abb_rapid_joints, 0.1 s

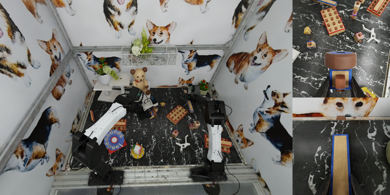R joints -4 141 103 -6 -3 -2, 626 -330 17, 71 2 -70, 1 -100 -1, 31. L joints -30 91 86 -54 26 33, 299 44 229, 18 -60 -78, -95 -32 3, 31. Camera -130 71 884, 65 -2 -76, -3 -100 0
T_ROB_R: MoveAbsJ [-3.8,140.6,102.6,-6.5,-3.3,-2.3], vmax, fine, tool0;
T_ROB_R: g_MoveTo 30.9;
T_ROB_L: MoveAbsJ [-30.1,91.2,85.5,-53.9,25.9,33.1], vmax, fine, tool0;
T_ROB_L: g_MoveTo 30.7;

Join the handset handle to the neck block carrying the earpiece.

T_ROB_R: MoveAbsJ [-3.7,140.6,102.3,-6.4,-3.4,-2.5], vmax, fine, tool0;
T_ROB_R: g_MoveTo 0.0;
T_ROB_L: MoveAbsJ [-24.6,92.6,81.0,-50.5,29.8,41.1], vmax, fine, tool0;
T_ROB_L: g_MoveTo 0.0;
